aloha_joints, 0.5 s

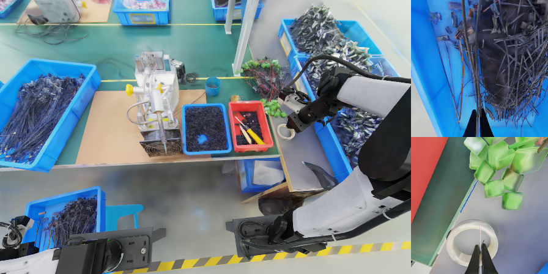R joints -26 109 72 -44 -8 -54, 348 -370 45, 21 6 -98, 48 -88 5, 1. L joints 89 135 60 -14 4 84, 13 561 -147, 7 1 -100, 10 -100 -1, 2. Camera 59 -7 565, 45 -8 -89, -9 -100 4
[1.562, 2.360, 1.043, -0.251, 0.073, 1.468, 0.03, -0.455, 1.902, 1.251, -0.769, -0.140, -0.939, 0.01]

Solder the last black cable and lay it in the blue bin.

[1.632, 2.596, 1.153, -0.166, 0.000, 1.468, 0.00, -0.463, 1.922, 1.204, -0.752, -0.150, -0.919, 0.00]
